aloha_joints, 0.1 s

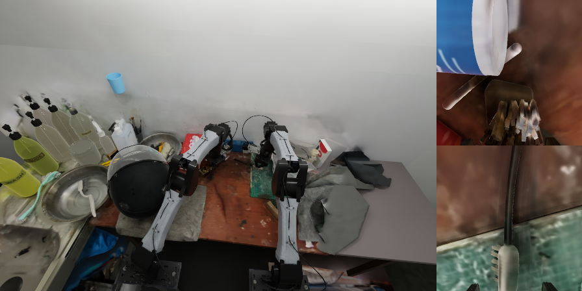R joints 3 146 136 -75 -9 -70, 510 -183 50, 8 16 -98, 96 -29 3, 46. L joints -22 152 145 -81 -7 24, 485 54 43, 9 9 -99, -71 -69 -13, 55. Camera -119 0 837, 68 3 -73, 8 -100 3
[-0.383, 2.646, 2.535, -1.406, -0.118, 0.411, 0.59, 0.047, 2.546, 2.368, -1.304, -0.157, -1.226, 0.50]

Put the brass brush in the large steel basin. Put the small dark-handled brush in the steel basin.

[-0.379, 2.691, 2.531, -1.389, -0.111, 0.406, 0.61, 0.039, 2.589, 2.337, -1.272, -0.158, -1.216, 0.50]
